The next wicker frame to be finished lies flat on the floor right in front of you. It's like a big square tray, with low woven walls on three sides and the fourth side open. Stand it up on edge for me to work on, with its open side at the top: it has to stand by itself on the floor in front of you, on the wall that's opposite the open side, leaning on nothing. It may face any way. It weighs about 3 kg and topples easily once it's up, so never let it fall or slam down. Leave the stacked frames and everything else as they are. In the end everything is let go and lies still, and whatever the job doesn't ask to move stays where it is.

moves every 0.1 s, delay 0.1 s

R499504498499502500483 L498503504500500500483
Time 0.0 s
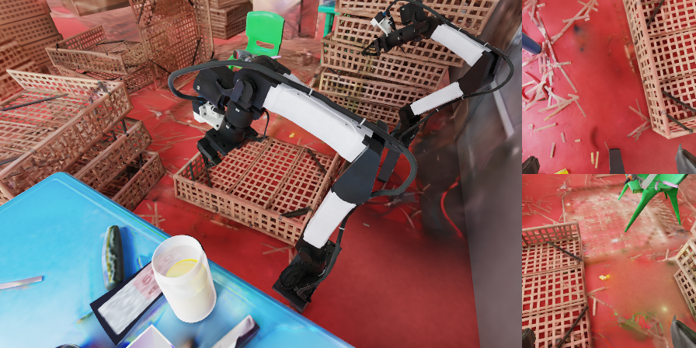C544 R612607549432553550558499581092 L478611375466590527561499579092

R498508496498504500483 L496507508500499500483
R496517493495510499492 L491516518500499499492
R496523492493516499500 L487524526499498499500
R500517496495518500500 L489523523499497498500
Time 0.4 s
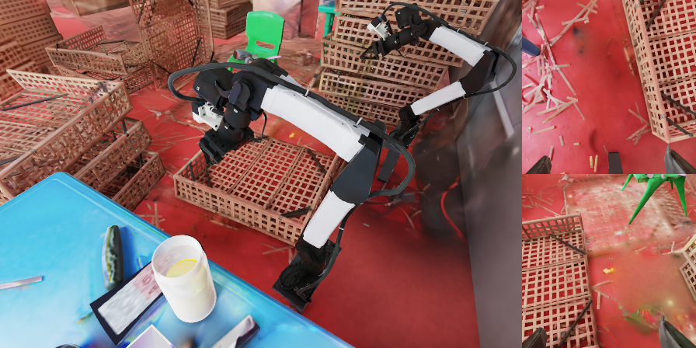C544 R610611547433557547558501581075 L477612377466590527560499580076

R503517499495522501500 L490525522499496498500
R502519499495524501500 L488524524499496499500
R502519499495523501500 L489524523499496499500
R503521500495524501500 L488528524498496499500
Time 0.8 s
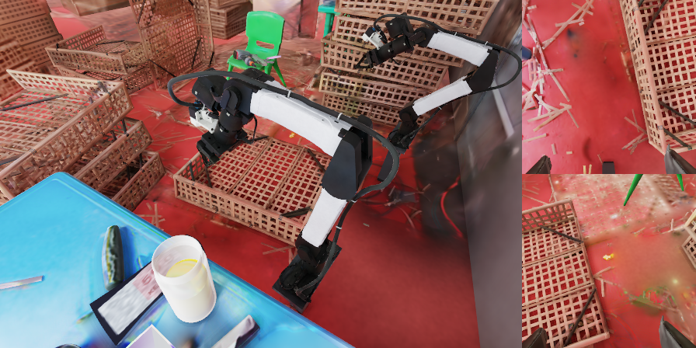C544 R607620541442564551569505572075 L472622387467591526559499581076

R502524500495525501500 L487528525499496499500
R502525499495524500500 L488527524499496499500
R502527499494524500500 L489530523498496499500
R502527498494524501500 L489530524498496499500
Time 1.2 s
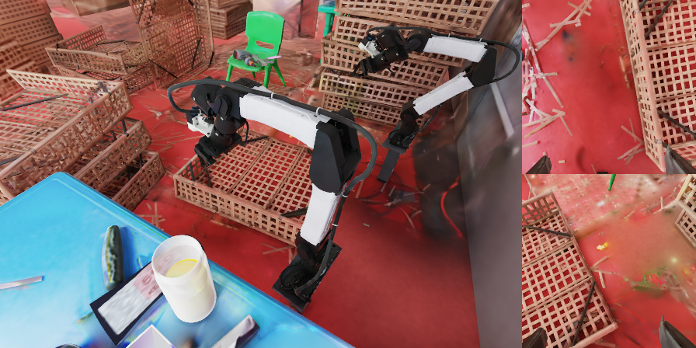C544 R606629538453569555580507559075 L467631395467591524556499583076

R501526497495523501500 L489530524499497499500
R500526496496523502500 L488532524499497499500
R499528496496523502500 L489533524499497499500
R499528495496523502500 L490533525498497499500
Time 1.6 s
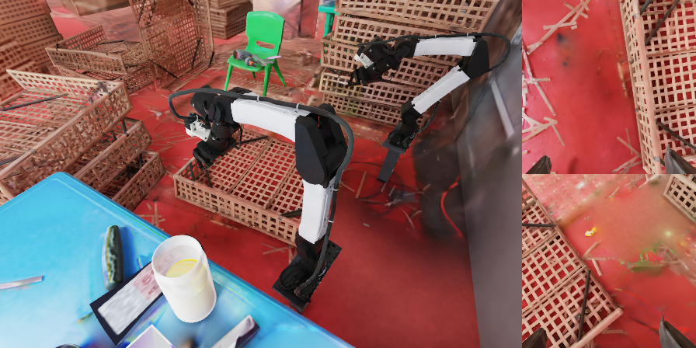C544 R604640535466575556590507544075 L463641403467592523554499584076

R499528495496523502500 L490534524498497498500
R498529494496522502500 L489534525498496499500
R498531494496522502500 L488534526499496500500
R498531493496521502500 L488532527499497500500
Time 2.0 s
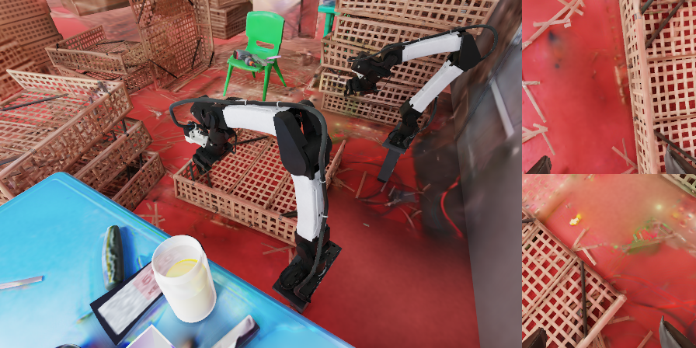C544 R603649532478580556596507528075 L460651410469593520552499585076

R498531493496520502500 L487531526500497500500
R497532493496520502500 L485529528500497501500
R497522496498515503500 L487515523501498502500
R495523494498515503500 L487514524501498503500
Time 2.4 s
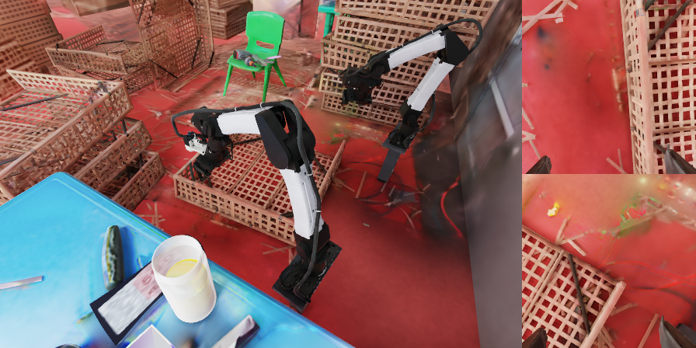C544 R603662529492584554600505508075 L457666418471594516549500587076

R494526492496515503500 L485517527502498503500
R492533489495516502500 L484525531502498503500
R493524492496513503500 L489521523
R493525491496513503500 L489521522501498501500
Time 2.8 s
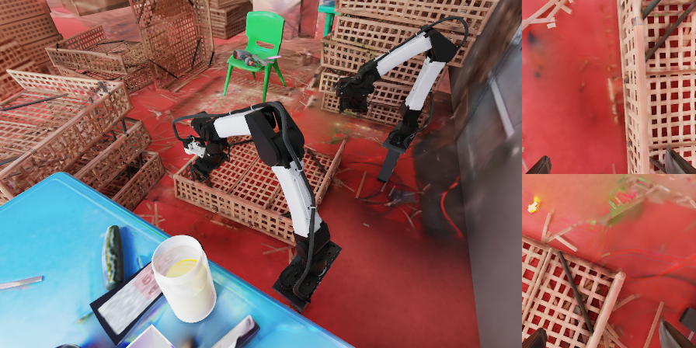C544 R602670527499586551600503496075 L453673423470594516548500588076

R492527490496514503500 L485519527502498502500
R491534488495515502500 L483525531502498503500
R491525491496512503500 L489521524
R490524491496512504500 L490522523500498501500
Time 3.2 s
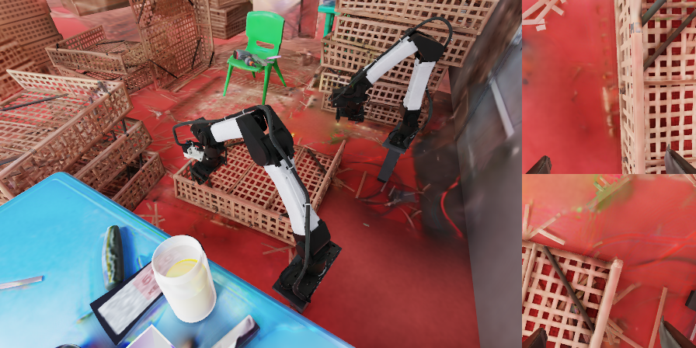C544 R602682524508589546598500481075 L450684430471594515546500589076

R488525491496512504500 L487521526501498502500
R488528490495513502500 L486523527501498502500
R487524491496512503500 L490524522
R485512494498508505500 L493513516
